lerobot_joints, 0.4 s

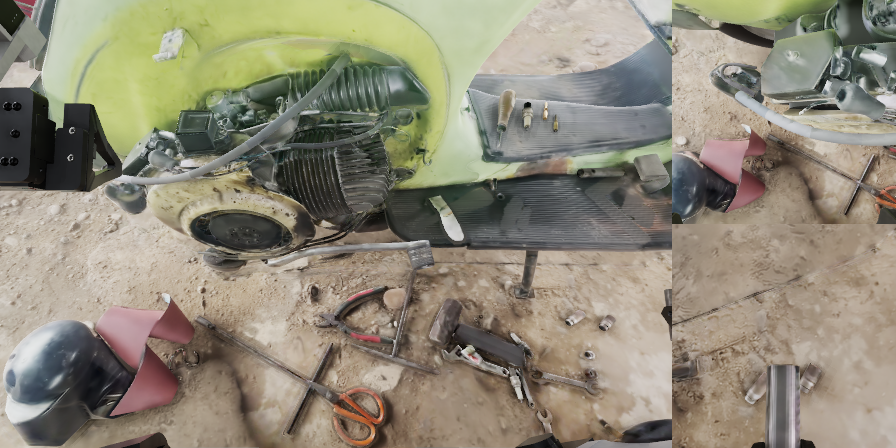R joints -70 113 59 -13 -31 -42, 221 -551 195, 60 -12 -79, -34 -93 -11, 16. L joints 14 76 98 -85 7 11, 268 257 506, 45 0 -89, 1 -100 0, 92. Camera 55 0 755, 52 0 -86, 0 -100 0
{"right_j1.pos": -70.2, "right_j2.pos": 113.2, "right_j3.pos": 58.8, "right_j4.pos": -13.3, "right_j5.pos": -31.3, "right_j6.pos": -42.4, "right_grip.pos": 18, "left_j1.pos": 13.6, "left_j2.pos": 75.8, "left_j3.pos": 98.0, "left_j4.pos": -85.1, "left_j5.pos": 6.8, "left_j6.pos": 11.4, "left_grip.pos": 100}

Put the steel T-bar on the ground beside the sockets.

{"right_j1.pos": -70.9, "right_j2.pos": 124.2, "right_j3.pos": 62.9, "right_j4.pos": -3.2, "right_j5.pos": -31.7, "right_j6.pos": -37.2, "right_grip.pos": 1, "left_j1.pos": 13.6, "left_j2.pos": 75.8, "left_j3.pos": 98.0, "left_j4.pos": -85.1, "left_j5.pos": 6.8, "left_j6.pos": 11.4, "left_grip.pos": 100}
